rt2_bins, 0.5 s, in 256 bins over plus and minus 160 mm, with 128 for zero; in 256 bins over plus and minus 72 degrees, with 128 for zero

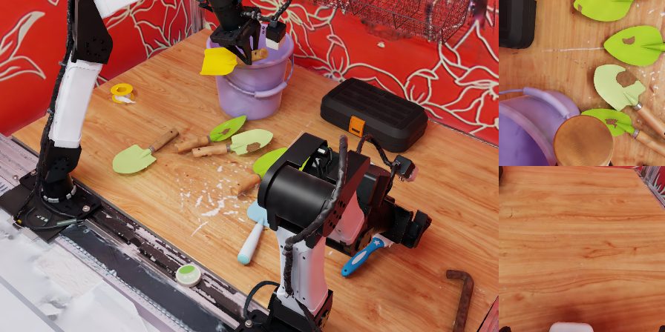R 351 -318 69, 88 -19 -44, -15 -98 13, 92. L 382 92 247, 31 -21 -93, -95 -10 -29, 21. Camera -440 -563 856, 59 47 -66, 63 -78 1

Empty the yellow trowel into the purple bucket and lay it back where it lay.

0 128 128 128 128 128 128 0 99 122 86 130 147 160 230
